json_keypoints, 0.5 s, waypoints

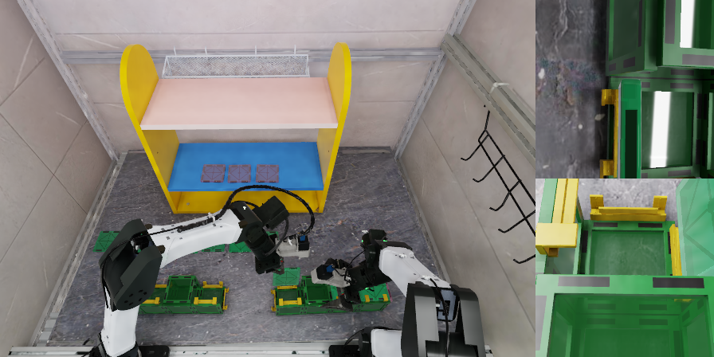R 158 -195 77, -3 74 -67, 100 4 0, 81. L 205 -83 101, -20 -43 -88, -97 -5 24, 6. Camera -123 -52 888, 64 0 -77, -1 -100 -1
{"right": {"points": [161.7, -283.9, 157.9, 107.6, -197.4, 77.0, 208.5, -192.9, 77.3]}, "left": {"points": [229.0, -31.5, 206.5, 192.6, -83.3, 103.8, 217.4, -82.1, 97.6]}}

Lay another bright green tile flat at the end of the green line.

{"right": {"points": [161.8, -283.8, 157.9, 114.4, -197.0, 77.1, 201.9, -193.2, 77.3]}, "left": {"points": [230.1, -30.7, 213.4, 198.3, -84.4, 110.5, 217.8, -83.5, 106.0]}}
